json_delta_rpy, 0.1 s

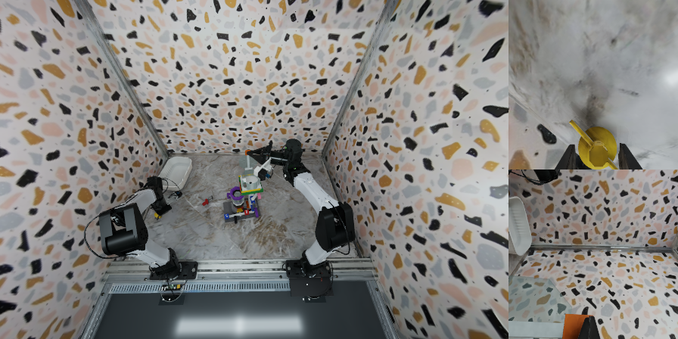R 379 -43 383, 24 97 2, -2 -1 100, 0. L 284 439 51, 15 29 -95, -67 -67 -31, 35. Camera -138 -48 898, 64 -2 -77, -1 -100 1

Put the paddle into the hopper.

{"right": {"position": {"x": -0.2, "y": -0.1, "z": 0.3}}, "left": {"grip": 0.36}}
